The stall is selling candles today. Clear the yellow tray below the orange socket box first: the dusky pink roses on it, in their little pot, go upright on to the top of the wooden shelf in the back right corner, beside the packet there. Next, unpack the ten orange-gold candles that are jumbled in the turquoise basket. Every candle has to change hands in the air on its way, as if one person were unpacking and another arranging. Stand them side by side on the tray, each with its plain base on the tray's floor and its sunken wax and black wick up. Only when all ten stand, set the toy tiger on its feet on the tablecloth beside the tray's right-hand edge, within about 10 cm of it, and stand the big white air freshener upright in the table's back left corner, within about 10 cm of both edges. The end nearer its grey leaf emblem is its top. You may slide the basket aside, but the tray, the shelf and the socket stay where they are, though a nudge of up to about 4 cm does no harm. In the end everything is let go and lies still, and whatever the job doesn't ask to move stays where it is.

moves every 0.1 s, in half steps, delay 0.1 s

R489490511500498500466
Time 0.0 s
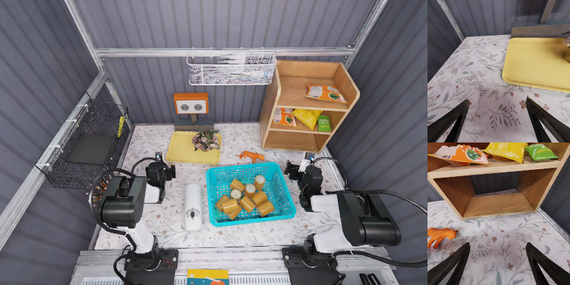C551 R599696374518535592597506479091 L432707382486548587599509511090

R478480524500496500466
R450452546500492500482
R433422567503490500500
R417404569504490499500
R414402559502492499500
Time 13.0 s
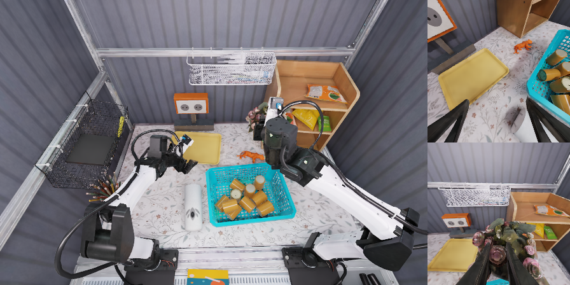C551 R546612370510514599600499490025 L472675373557561556568504427090

R572450469510504503490 L532444457502526493500
R572450475510500503490 L530450451501526494500
R582446479508500501490 L535444447501528492500
R563450477510498503490 L528448458502524493500
R561440481512496503490 L523456462502520493500
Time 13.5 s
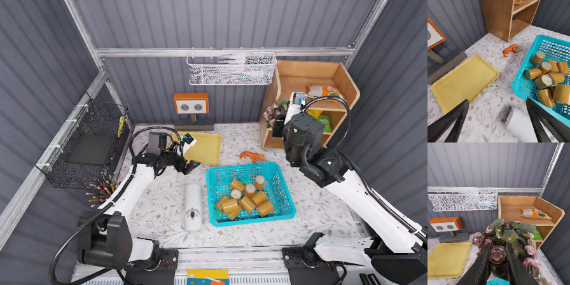C551 R561607368515512598599498485025 L476668367564559549559502419090

R564430491516494505490 L521462466502518493500
R573424496516494505490 L521464466502518493500
R573420509519494505490 L519464472504516495500
R562420518519490505490 L514466479504512495500
R549426528519490505490 L512472483504510495500
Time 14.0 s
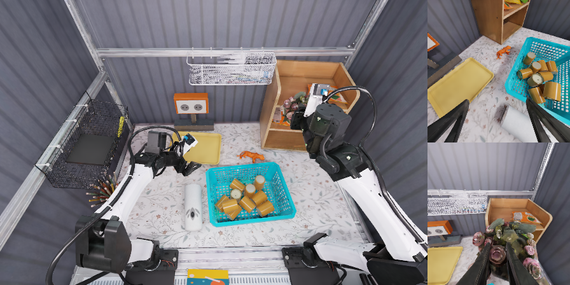C551 R575602372517512598598498483025 L478665364568558544554501416090

R533440545515488503490 L511474484504508495500
R521452560514488502490 L512474486505508496500
R518452565514488502490 L510474487505508496500
R514450567516490501490 L510474487505508496500
R510440565518490504490 L510474487505508496500
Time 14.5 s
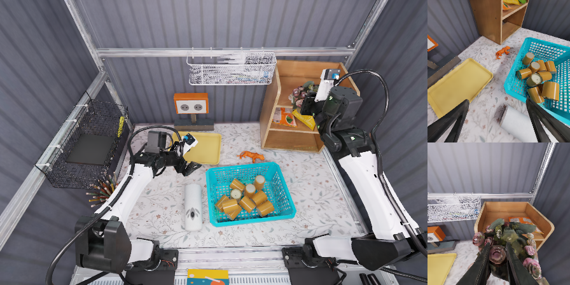C551 R585601386516514598599498484025 L478665364569558543553500415090

R508436565520492502490 L510474487505508496500
R503434536521494504490 L510474487505508496500
R503442536518494504490 L509476488505506496500
R505446542515496503490 L507482489502506496500
R510444553515498503490 L508484491502504496500
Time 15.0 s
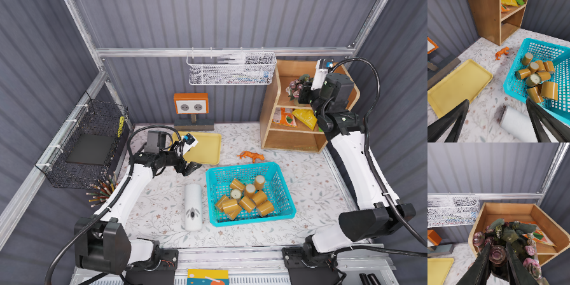C551 R587602401514516598599498487025 L479664363569558543552501415090

R510460553508498504490 L507484492
R506472541504498505490 L507484492
R504472528504498505490 L507484492
R503466513506498505490 L507484492
R504464505506498505490 L507484492
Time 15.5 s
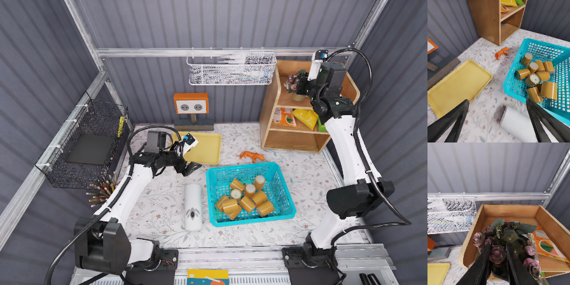C551 R589605414513522597599498487025 L479664363569558543552501415090

R503462500506500505490 L507484492
R503464498508500507490 L505486494
R500466497508500507490 L505490496
R500468497506500505490 L503496498
R502466499508500504490
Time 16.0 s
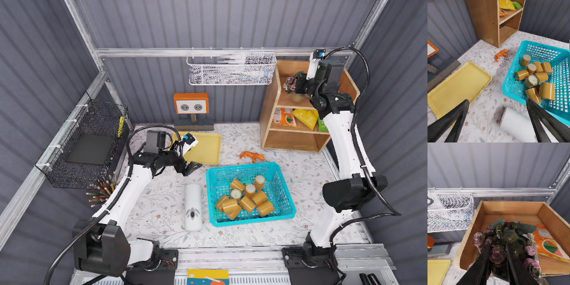C551 R589607417513528595599498488025 L479662362571556543551502414090

R504466499509500505490
R504462495509500505490
R502462493511500504490
R501462492511500504490
R500462490512500503490
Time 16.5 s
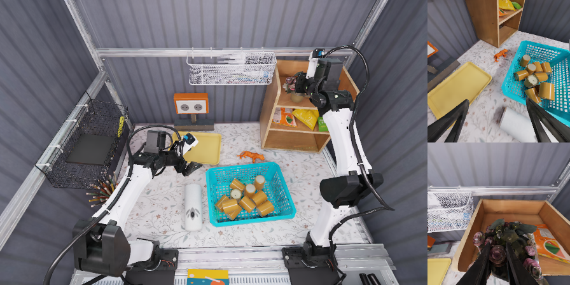C551 R589608418512530595599498488025 L480662362571556543551501414090

R500462490512500503490
R500462490512500503490
R500462490512500503490
R500464490512500503490
R500464490512500503490
R500464490512500503490
R501464492512502503490
R501464492512502503490
R501464492511500501490
R501466492511500501490
R501464492511500501490
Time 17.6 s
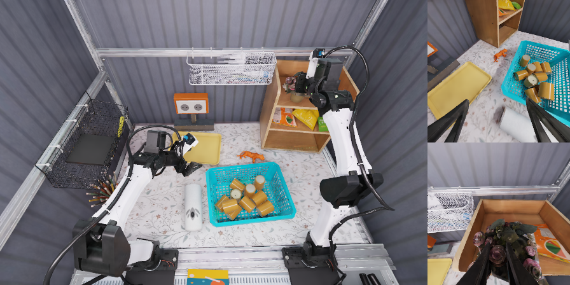C551 R589608418512530595599500488025 L480662362571556543551501414090

R501464492511500501490
R503464490511502501490
R503464490511502501490
R503464490511502501490
R503466490511502501490
R503464490511502501490
R503466490511502501490
R503466490510500500490
R503466490510500500490
R503466490510500500490
R503472490510500500490
R501480492510500500490
R501494492507500499490
R501508492
R501514492503500500490
R501520494500500500490
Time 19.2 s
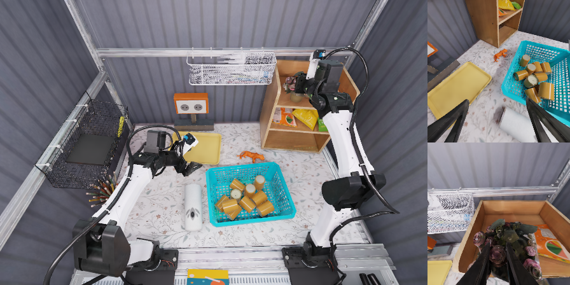C551 R589608418512527596599501488025 L480662362571556543551501414090

R500526497
R500530497494500499490
R500530497492500499490
R502530499490500500490
R502530499490500500534
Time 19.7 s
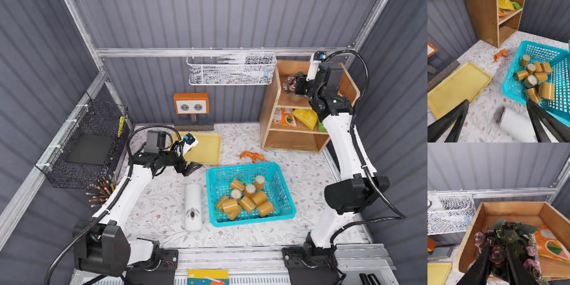C551 R589608417512524596599501488025 L480662362571556543551501414090

R502530499490500500534
R502530499490500500528
R499534498489500499500
R500536497487500500500
R500536497487500500500
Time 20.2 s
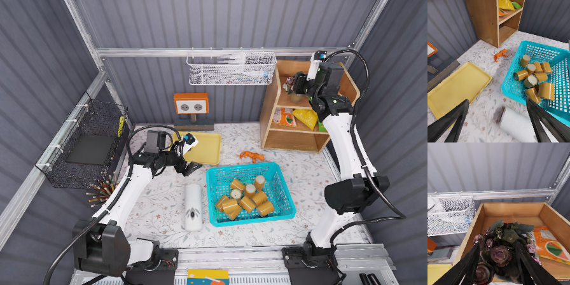C551 R589607417512523597599501488058 L480662362571556543551501414090

R500536497487500500500
R500536497487500500500
R500536497487500500500
R497528487489500499500
R495520474489500499500
R491508456489500499500
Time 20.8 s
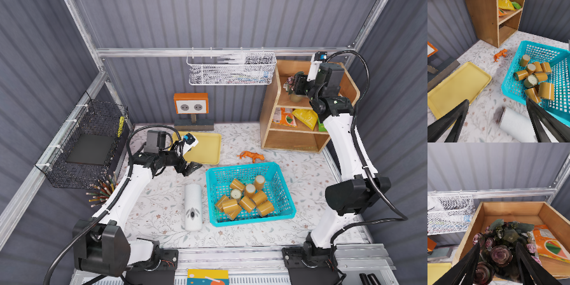C551 R590608416512524596599501487058 L480662362571556543551501414090

R489494440492500499500
R483490422493500501500
R476488410494500502500
R471492421492500503500
R463518440486498505517
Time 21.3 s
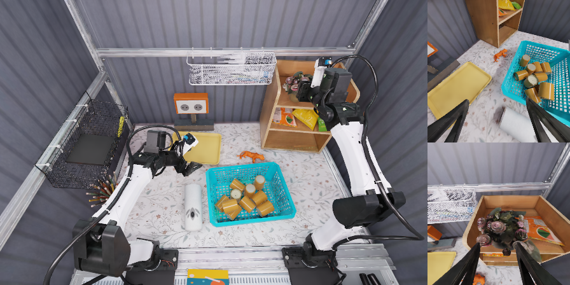C551 R588607403511528595599501488058 L480662362571556543551501414090

R455552459479498509517
R447584468472496509509
R443594476467496510500
R447590478470498511500
R450582478473498511500
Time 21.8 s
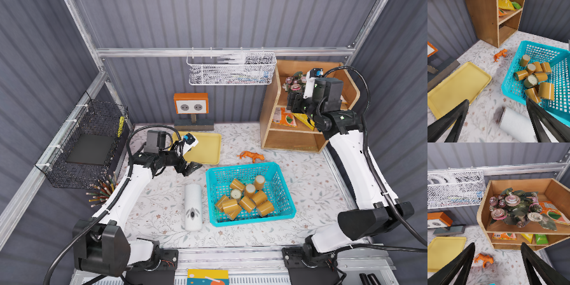C551 R579616395505541591599506492074 L480662362571556543551501414090

R467560483481500508500
R466556479479500506500
R462556474479500506500
R451572470475500507500
R463560475478500504500
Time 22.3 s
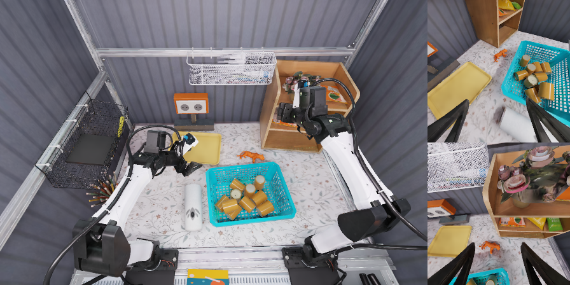C551 R571629392501553585599510493074 L480662362571556543551501414090

R468560472478502504500
R468562469477502503500
R459578461472500504500
R469562466477500500500
R473560462477502500500
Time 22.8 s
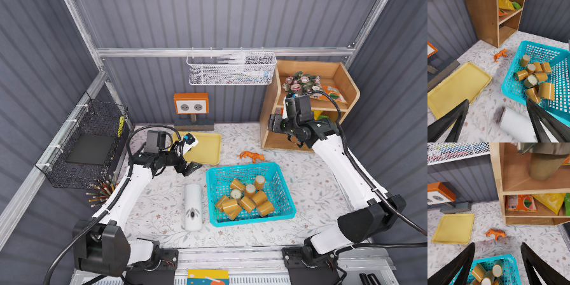C551 R564641386497565576599513492074 L480662362571556543551501414090

R472560458477502500500
R465572449472502499500
R474558457476502498500
R477556454478504497500
R481562449475504497500
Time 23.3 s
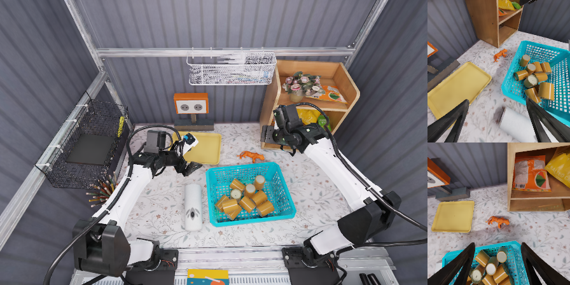C551 R558652379496575566599514490074 L480662362571556543551501414090

R475576438471502495500
R484556449477502493500
R487554447477504493500
R487554441475504491500
R486568427471504489500
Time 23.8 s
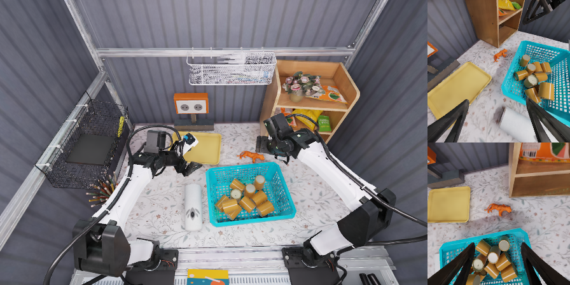C551 R553662371496583556598513488074 L480662362571556543551501414090

R492554441476504488500
R499554440476504488500
R503554439477506487500
R503564432473504485500
R503552439478504484500
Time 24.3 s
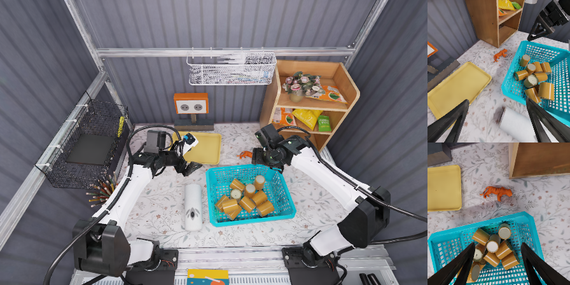C551 R550673361499590543598509485074 L480662362571556543551501414090

R507544459485504487500
R509544473489502489500
R511546479491502489500
R506540485493500491500
R503530490495500491500
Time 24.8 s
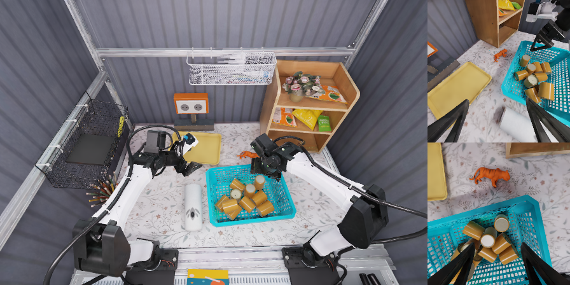C551 R551681355503593536598504482074 L480662362571556543551501414090

R501520494497498492500
R504522495497498492500
R504526495497498492500
R505530494495498491500
R505530496495498491500
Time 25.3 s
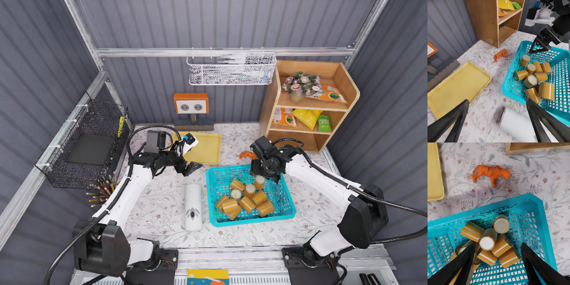C551 R550685355503593535598504481074 L480662362571556543551501414090

R505526496495498491500
R505522496495498491500
R505518494495498491500
R507518492494498489500
R507518492494498489500
